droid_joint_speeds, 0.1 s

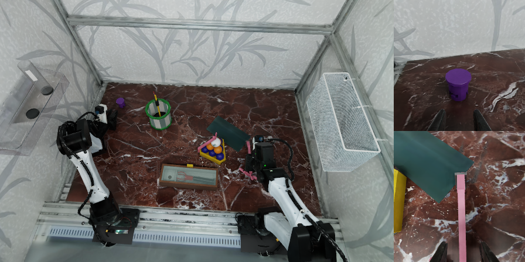R joints 10 57 26 -20 5 7, 269 -270 80, 63 3 -78, 4 -100 -2, 31. L joints 26 137 55 75 39 5, 506 429 44, 97 -23 -9, -24 -97 0, 30. Camera -139 -43 972, 51 3 -86, 6 -100 0

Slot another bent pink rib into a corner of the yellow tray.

[0.03, -0.32, -0.62, 0.87, 0.07, -0.08, 0.65, 0.00, 0.00, 0.00, 0.00, 0.00, 0.00, 0.67]
